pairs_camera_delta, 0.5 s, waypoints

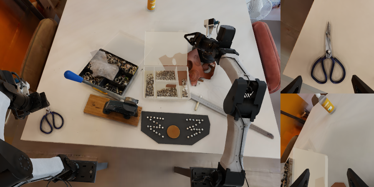R 258 -292 857, -66 -49 58, 66 1 76, 64. L -448 64 711, -8 27 96, 89 -40 19, 85. Camera 779, 1 -38 -93

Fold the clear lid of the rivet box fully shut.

R: position x=-3 y=-1 z=-6 rotation rx=+1.0 ry=-0.7 rz=-0.7 | L: position x=+0 y=+0 z=+0 grip=+1
